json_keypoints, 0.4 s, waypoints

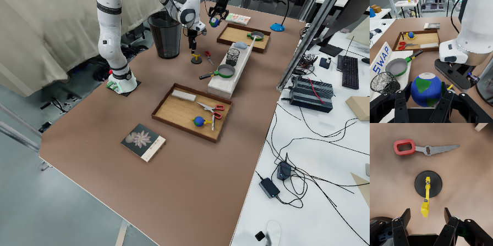R 272 -29 105, -1 -1 -100, 68 -74 0, 72. L 393 78 292, 2 -76 -65, -100 0 -2, 63. Camera 839 -1129 866, -29 49 -82, 87 49 -1
{"right": {"points": [272.7, -27.4, 225.3, 240.6, 4.8, 105.2, 302.6, -62.9, 105.5]}, "left": {"points": [390.7, 169.6, 369.4, 351.4, 78.2, 290.7, 433.9, 78.4, 292.4]}}

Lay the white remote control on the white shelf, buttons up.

{"right": {"points": [275.3, -78.9, 246.9, 245.5, -44.6, 126.8, 302.1, -116.4, 127.1]}, "left": {"points": [344.3, 153.5, 422.3, 324.9, 77.6, 328.9, 366.7, 70.6, 335.7]}}
